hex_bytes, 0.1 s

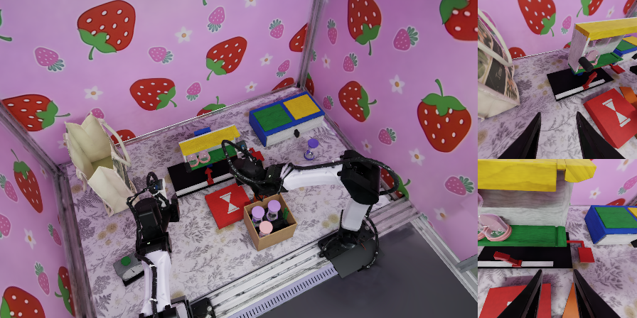R 5 951 616, -30 54 79, 92 -5 38, 43. L -240 923 466, -1 47 88, 100 -4 4, 50. Camera 1096, 0 83 56, 100 1 0

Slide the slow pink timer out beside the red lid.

84E75180E8008008008ED7A576C7DB80C7D17FD738
